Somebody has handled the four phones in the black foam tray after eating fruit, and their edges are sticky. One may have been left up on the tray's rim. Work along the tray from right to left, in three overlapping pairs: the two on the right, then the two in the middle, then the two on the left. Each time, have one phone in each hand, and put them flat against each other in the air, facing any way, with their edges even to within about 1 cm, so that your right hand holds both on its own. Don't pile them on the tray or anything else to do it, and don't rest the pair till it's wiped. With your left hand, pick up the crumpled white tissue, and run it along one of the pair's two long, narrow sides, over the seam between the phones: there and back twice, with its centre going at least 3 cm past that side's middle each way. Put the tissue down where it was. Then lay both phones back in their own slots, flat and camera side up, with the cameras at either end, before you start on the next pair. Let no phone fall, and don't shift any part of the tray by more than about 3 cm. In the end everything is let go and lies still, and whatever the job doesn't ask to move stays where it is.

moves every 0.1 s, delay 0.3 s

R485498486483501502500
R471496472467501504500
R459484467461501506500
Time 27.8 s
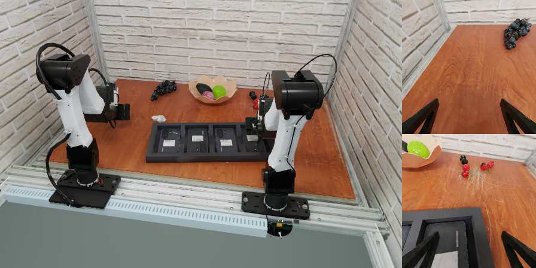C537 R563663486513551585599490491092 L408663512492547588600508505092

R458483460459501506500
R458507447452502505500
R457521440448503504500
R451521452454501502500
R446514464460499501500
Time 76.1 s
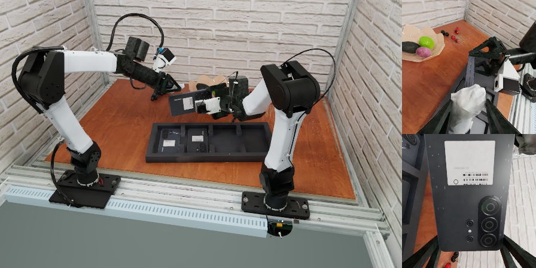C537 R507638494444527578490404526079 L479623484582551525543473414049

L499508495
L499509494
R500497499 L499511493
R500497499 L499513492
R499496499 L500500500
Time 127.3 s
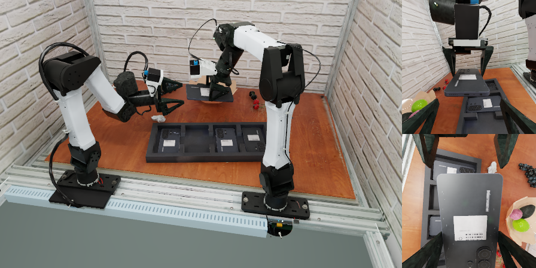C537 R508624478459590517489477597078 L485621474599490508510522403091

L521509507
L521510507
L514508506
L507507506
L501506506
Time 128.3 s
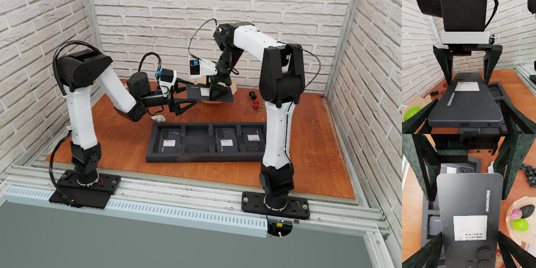C537 R508624478460590517489477597078 L495622476599489509511522403091

hold
hold
hold
hold
hold
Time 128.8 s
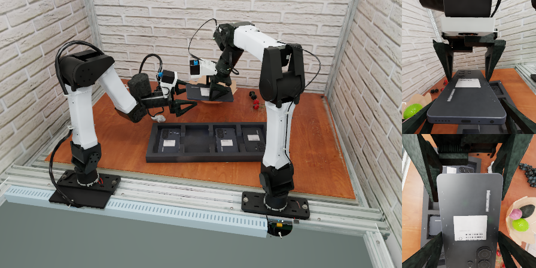C537 R508624478460590517489477597078 L495624477599490509511522403091

L500500500499501500460
L500501500499501501460
L500501499499501501460
L500501498500502501460
L500501498499502501460
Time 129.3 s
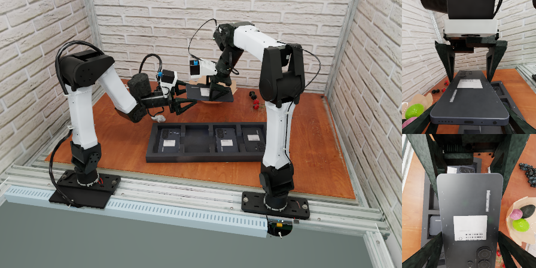C537 R508624478460590517489477597078 L495623477599489510512522403078

hold
L501501498
L501501498
L501501498
hold
hold
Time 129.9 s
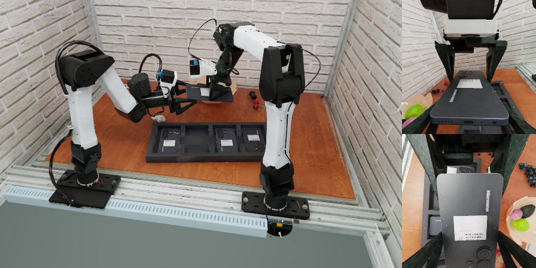C537 R508624478460590517490477597078 L495623477599490510512522403078

hold
R500500500501499500514
R500500500501499500514
R502496496499499499513
R505493490497499498500 L499495500502499498490
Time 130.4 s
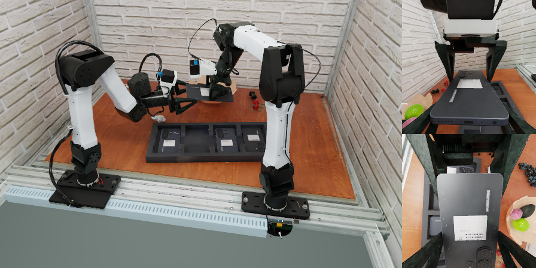C537 R508624478460590517490477597079 L495623477599490510512522403078

R513487489497498498500 L496491503504497497490
R521487487496497498500 L494490507505496496490
R533494491494502498500 L482490522505490496490
R543499495492508500500 L471490536504486496490
R537514498487525500500 L454490552505480497490
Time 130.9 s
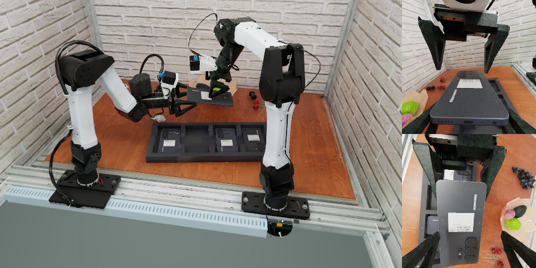C537 R509619479459589520488472595091 L496626476600494507508518402078

R526525499484538501500 L445490558505477497490
R513537495481546501500 L443491553505477497490
R508543494481551500500 L445490547505479497490
R506542494484553499500 L461490531505485498490
R506540494486555499500 L474490519505490498490
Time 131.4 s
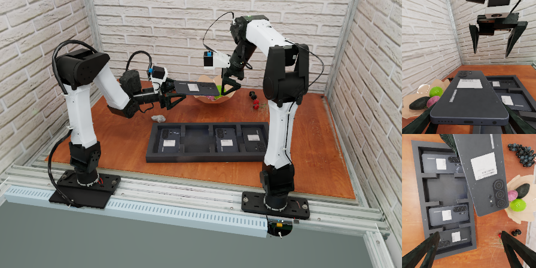C537 R521623482465591522516483597091 L479626495595494531531518407078

R509538494489557500500 L489490508506494498490
R511538494492558500500 L495490503505497498490
R512538492494558500500 L497490502505497498490
R511537491496558500500 L497490502505497498490
R512535490499557501500 L498490501505497498490
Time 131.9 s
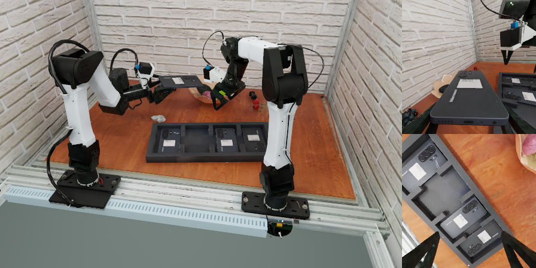C537 R521641480480596521570499571091 L469626504591494542542518411078

R513534489501556501500 L497490501505497498490
R512533490502543501500 L497491502505497498490
R509533492503530500500 L497492501504498499490
R509534491501518498500 L498495500503499499490
R510536489499511497500 L499498499
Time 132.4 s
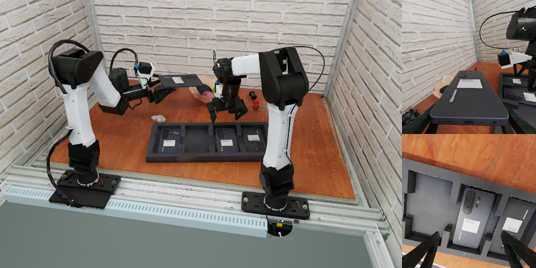C537 R523656476494597524598502517091 L468625504590492543544519412078

R509527491499507497500
R508520492498505496500
R508513494498504496500
R508511493498503496500
R508511491497502496500
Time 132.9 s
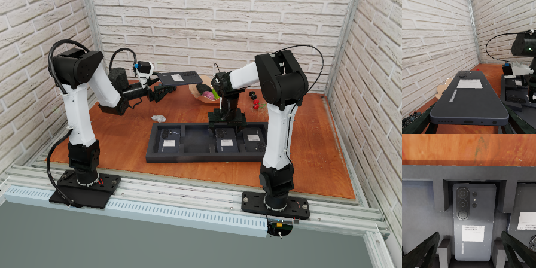C537 R524665475496597526600503504091 L468624504590490543544521413078

R509511490497502496500
R508510490497502496500
R505507493497501497500
R503504496
R502502497
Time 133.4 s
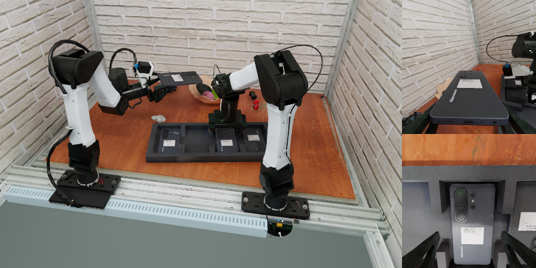C537 R525667474499597525600501502091 L468624504590490543544521413078

R501500498
R501500498
R501500498
hold
hold
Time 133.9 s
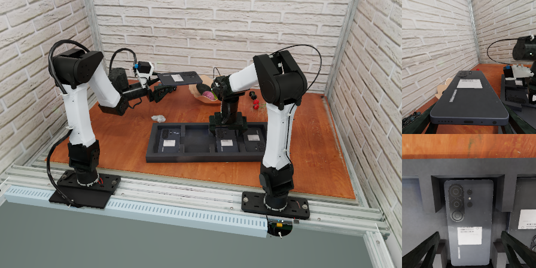C537 R526668473500597524600499501091 L468624504590490543544521413078

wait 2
R498505501501500501500
R497510502502499501500
R498514501
R498515501501499500500
R497512503
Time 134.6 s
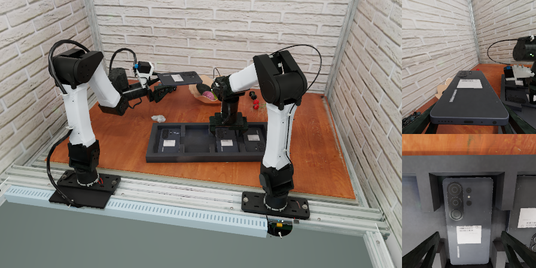C537 R526669472501597524600499501091 L468624504590490543544521413078

R497510504
R497506504
R497504503
R497502504
R498502503
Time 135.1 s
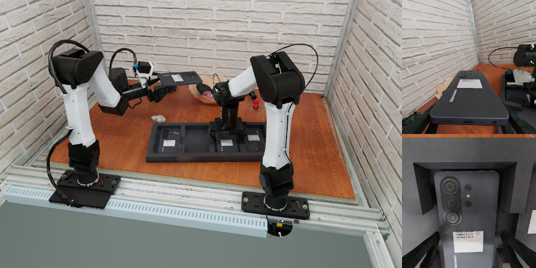C537 R527674472501597523600499502091 L468624504590490543544521413078

R498502502
R498501502
R499501502
hold
hold
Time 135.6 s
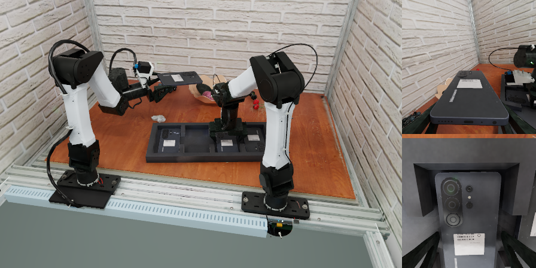C537 R526674472501597524600499502091 L468624504590490543544521413078

hold
hold
hold
R500500500499500500460
R500500500499500500460
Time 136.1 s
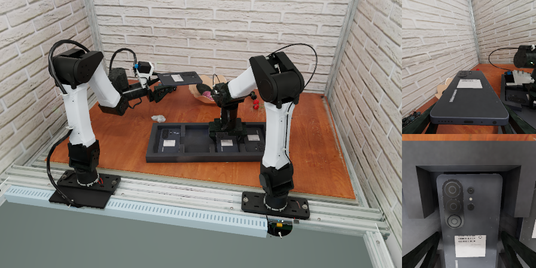C537 R526674473500597525600499502091 L468624504590490543544521413078

R501500499499500500460
R501500500499500500460
R501500499499500500460
hold
hold
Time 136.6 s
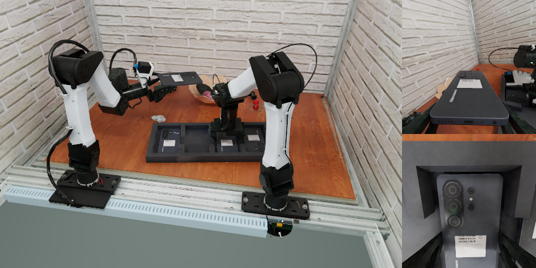C537 R526674473500597524600499502078 L468624504590490543544521413078

R500499500
R500498500
R500494501
R501491501498500499490
R502483499497500499490
R503475497497500499490
R501461500498495499490
R499450502498490500490
